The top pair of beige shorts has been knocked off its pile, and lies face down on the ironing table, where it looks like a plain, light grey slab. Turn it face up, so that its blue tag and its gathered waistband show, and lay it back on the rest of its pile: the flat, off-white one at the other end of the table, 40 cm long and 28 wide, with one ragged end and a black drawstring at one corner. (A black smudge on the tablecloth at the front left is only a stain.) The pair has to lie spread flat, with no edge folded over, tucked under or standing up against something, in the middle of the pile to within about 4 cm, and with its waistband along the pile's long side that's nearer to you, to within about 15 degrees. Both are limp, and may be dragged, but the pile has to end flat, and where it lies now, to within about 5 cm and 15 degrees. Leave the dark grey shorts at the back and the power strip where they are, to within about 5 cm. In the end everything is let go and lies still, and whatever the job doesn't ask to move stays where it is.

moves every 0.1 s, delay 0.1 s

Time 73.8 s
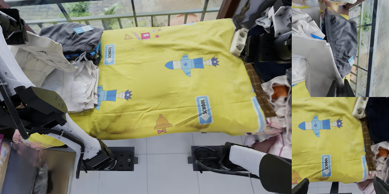C567 R571601322502589546600500496092 L381599358465578551497445583009

L506510519
L506511518
L506511517499500497491
L505512517
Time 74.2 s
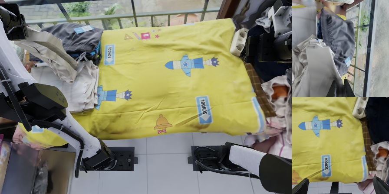C567 R571601322502589546600500496092 L381598361465577553497443582009

L505512517499500497491
L506513515499500497491
L507513513499501497491
L507513511499501497491
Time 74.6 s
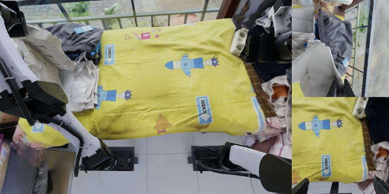C567 R571601322502589546600500496092 L380598363464577553496442582009

L507513510498501497491
L507514510498501497491
L508514511498502497491
L507513509498502497491
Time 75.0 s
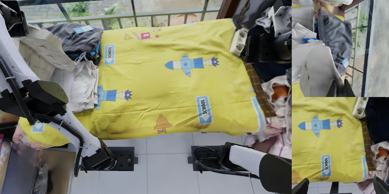C567 R571601322502589546600500496092 L381598364464577553496442582009

L504511506499501498491
L502508504
L503508501498501498491
L503505498
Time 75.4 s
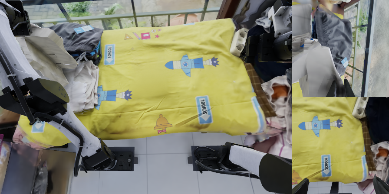C567 R571601322502589546600500496092 L381600366465577553496442582009

L502504498
L502502500
L502502500
hold
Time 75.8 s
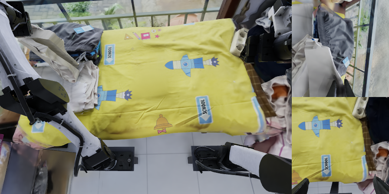C567 R571601322502589546600500496092 L382601366465578552496443582009

hold
hold
hold
hold
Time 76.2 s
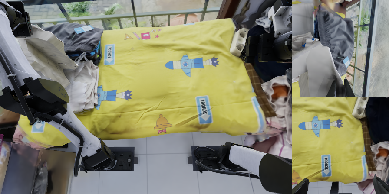C567 R571601322502589546600500496092 L382601365465578552496444582009

hold
hold
hold
hold
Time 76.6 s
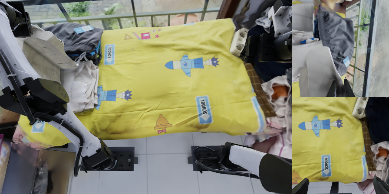C567 R571601322502589546600500496092 L382601365466578552496444583009

hold
hold
hold
hold
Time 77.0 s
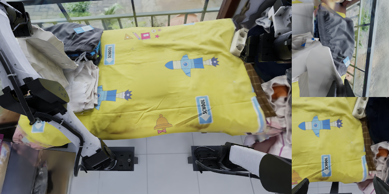C567 R571601322502589546600500496092 L382601366466579552495444583009

hold
hold
hold
hold
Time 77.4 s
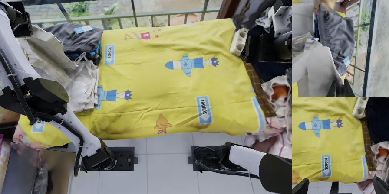C567 R571601322502589546600500496092 L382601366466579552496444583009

hold
hold
hold
hold
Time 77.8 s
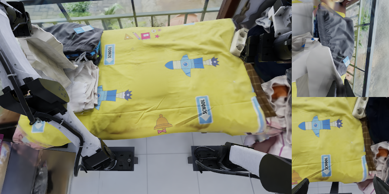C567 R571601322502589546600500496092 L382601366466579552496444583009

hold
hold
hold
hold
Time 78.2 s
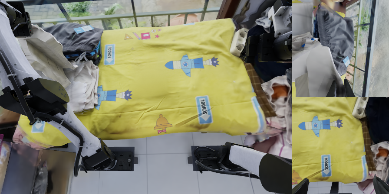C567 R571601322502589546600500496092 L382601366466578552496444582009

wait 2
L514495499502502498491
L528491499504504497491
L538487498505505495491
L547481494506506493491
L549477494508506493491
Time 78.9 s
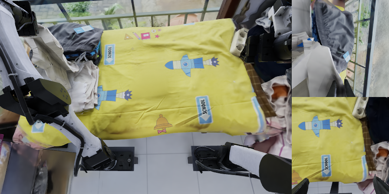C567 R571601322502589546600500496092 L391602368473580554499444583009

L543473491509505494491
L543471492511505493491
L543473494511506492491
L542477495510506491491
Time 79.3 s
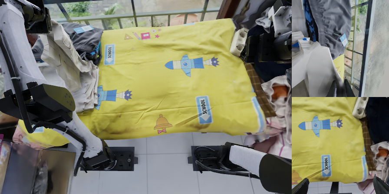C567 R571601322502589546600500496092 L404599368482579559501440580009

L543480500508507489491
L543482504507508487491
L540483505506508487491
L541482509506508485491
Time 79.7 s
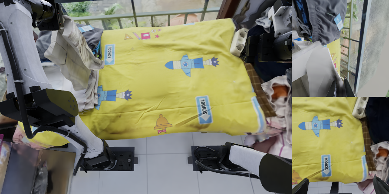C567 R571601322502589546600500496092 L418597370496577564502436577009

L541486513505508484491
L531492512503506486491
L531494509501506484491
L528491506500506483491
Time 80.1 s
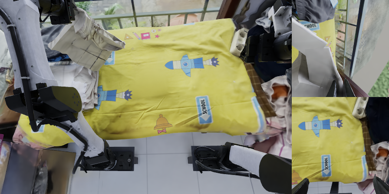C567 R571601322502589546600500496092 L431595374514575565499434575009

L523489504501505486491
L522490504501504486491
L520491502500503487491
L518492501500502487491
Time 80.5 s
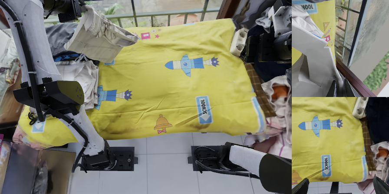C567 R571601322502589546600500496092 L438595376528573562494437577009

L515493501500502488491
L512493500499501489491
L511495500499501490491
L510495500499501490491
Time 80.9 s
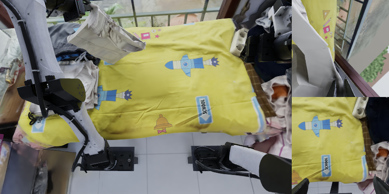C567 R571601322502589546600500496092 L444595376539571559489440579009

L510495499499501490491
L510496500498502490491
L508496500499501491491
L505495500500500494491
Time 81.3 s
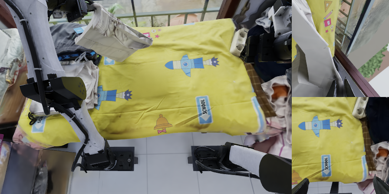C567 R571601322502589546600500496092 L446595376545569557487442581010

L503494499501500496491
L502493496501499497491
L501493496
L501492495
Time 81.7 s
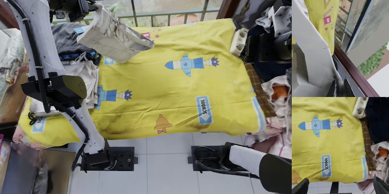C567 R571601322502589546600500496092 L447598378547569555485444582010

L501486493
L501486493
L501487494
L500491496
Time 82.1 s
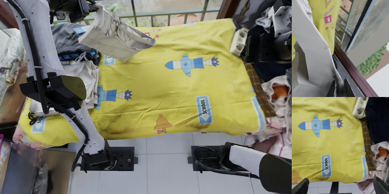C567 R571601322502589546600500496092 L448596377548567556484443581010

L499498499
L498503501
L499504502
L499502501
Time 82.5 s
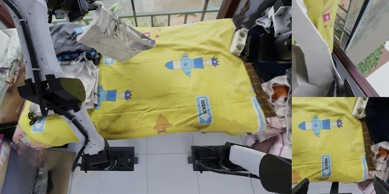C567 R571601322502589546600500496092 L448594376548566557484442580010

L499502501
L499501501
hold
hold
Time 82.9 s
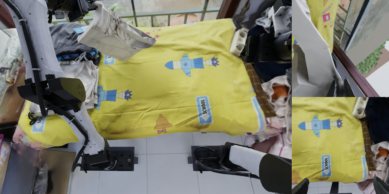C567 R571601322502589546600500496092 L448594376548566557484442580010

hold
hold
hold
hold
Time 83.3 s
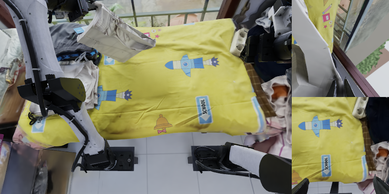C567 R571601322502589546600500496092 L448594376548566557484442580010

hold
hold
L500502502
L500503502
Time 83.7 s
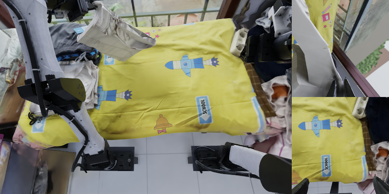C567 R571601322502589546600500496092 L448593376548566558484442580010

L499503502
L499503502
L499504502
L500504501
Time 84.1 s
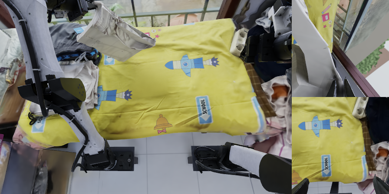C567 R571601322502589546600500496092 L448593376548566558484442580010

L500503501
L499503501
L499503501
L500503501
L500503501
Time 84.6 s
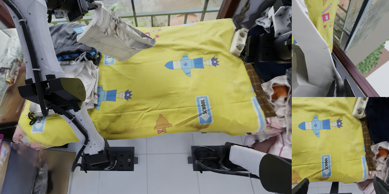C567 R571601322502589546600500496092 L448593376548566558484442580010

L499503500
L500502500
hold
hold
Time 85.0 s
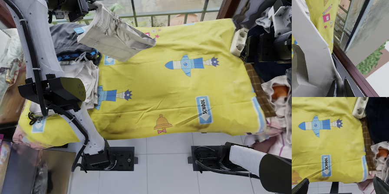C567 R571601322502589546600500496092 L448594376548567557484443580010

hold
hold
hold
hold
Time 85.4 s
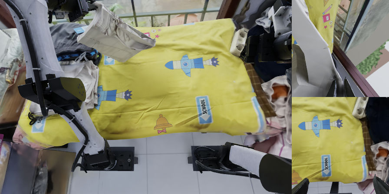C567 R571601322502589546600500496092 L448594376548567557484443580010

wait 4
L498502514501499499491
L495505528503497498491
L495515531504495498491
L497522524504493497491
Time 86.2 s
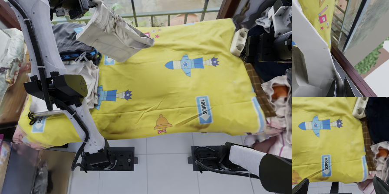C567 R571601322502589546600500496092 L446596385547563562482438577010

L501520491498496499491
L506506465496499501491
L507498455497502505491
L506502456497504507491
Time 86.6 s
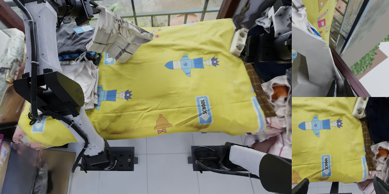C567 R571601322502589546600500496092 L447603382547564561479441578010

L504508457497505509491
L502509455497506511491
L500507465499504510491
L501506465500504511491
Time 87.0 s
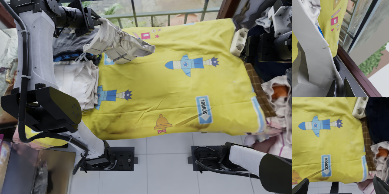C567 R571601322502589546600500496092 L449605368547568556485443581010

L503508461500504512491
L503508460500504512491
L504509459502503512491
L505513459502502512491
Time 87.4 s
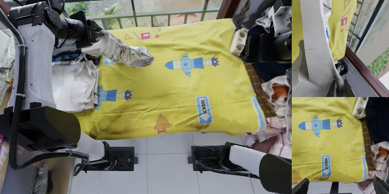C567 R571601322502589546600500496092 L451607356543572554493443582010

L506515459502502512491
L506517461502501512491
L505520462503500512491
L505522462503499512491
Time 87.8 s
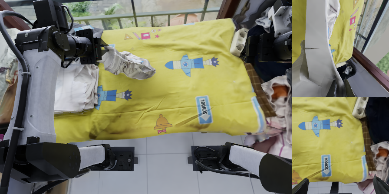C567 R571601322502589546600500496092 L455612343539575554500441581010

L502515474502499509491
L504514476503499508491
L506519475504499508491
L508525467503498509491
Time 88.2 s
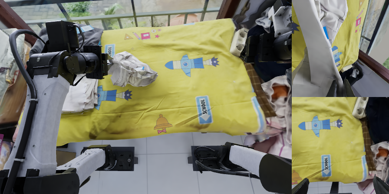C567 R571601322502589546600500496092 L458619334533576556507439579010

L503516476503497507491
L503517479504496506491
L504523479505497507491
L506530472504497508491
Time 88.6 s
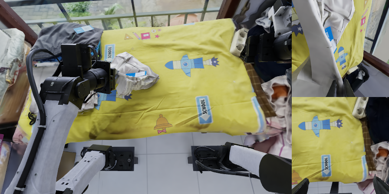C567 R571601322502589546600500496092 L462626325528575559512436576010

L501522480502496507491
L499526482501495508491
L500532482502495509491
L501540477501496510491
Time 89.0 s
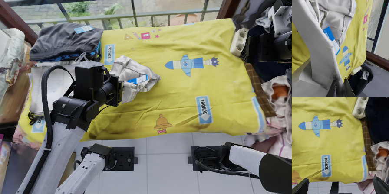C567 R571601322502589546600500496092 L466633317525572564516431571010

L499544478501495511491
L497542482503494511491
L493540484502493511491
L489543486501492512491
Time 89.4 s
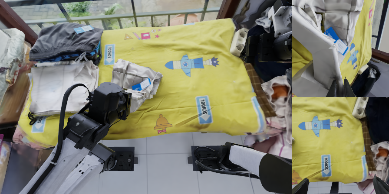C567 R571601322502589546600500496092 L470641311523570568522429567009

L487547485499492512491
L485551484496492512491
L482552484493492512491
L481552485492492512491
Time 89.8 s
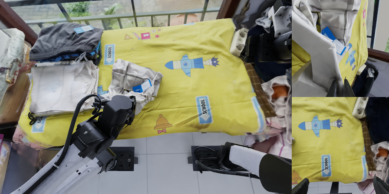C567 R571601322502589546600500496092 L473644309521562575523422558010

L480553485491493512491
L478555484490493513491
L477556483489493513491
L476558483488493513491
